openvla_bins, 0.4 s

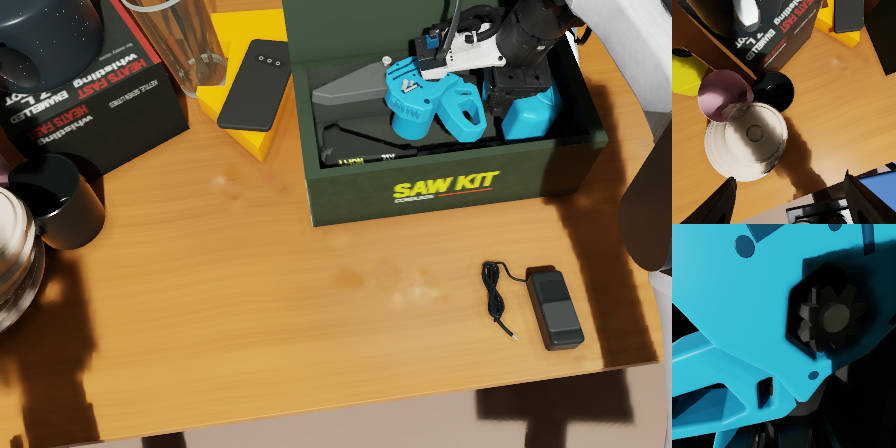R 187 -169 760, -17 29 94, -10 -96 28, 39. L -351 -41 502, 15 1 99, 97 19 -15, 75. Camera 711, -4 -45 -89

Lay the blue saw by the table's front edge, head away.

128 111 84 150 127 132 0 128 128 128 128 128 128 205
